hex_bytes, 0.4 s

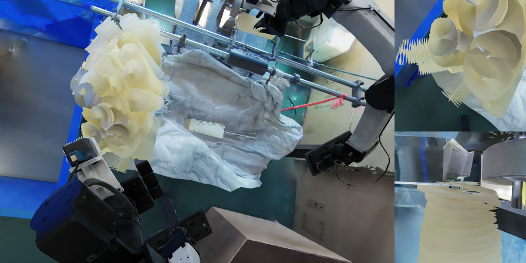R 321 653 363, -36 93 8, 25 1 97, 29. L -61 449 -59, -18 90 40, 90 -1 43, 95. Camera 754, 20 98 5, 98 -20 0

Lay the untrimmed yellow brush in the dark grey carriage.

8177F47A08008008008C4800800800800800800000
